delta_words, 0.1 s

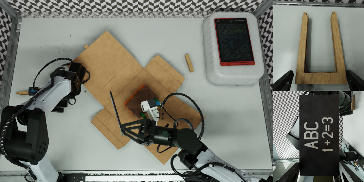R -32 636 37, -99 -4 16, -6 99 -13, 68. L -361 829 177, -73 68 -7, -8 1 100, 89. Camera 851, 1 97 25, 100 -1 0

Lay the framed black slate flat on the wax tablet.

R right 0 close 15 L left 3 down 7 away 2 tipaway 0 open 1
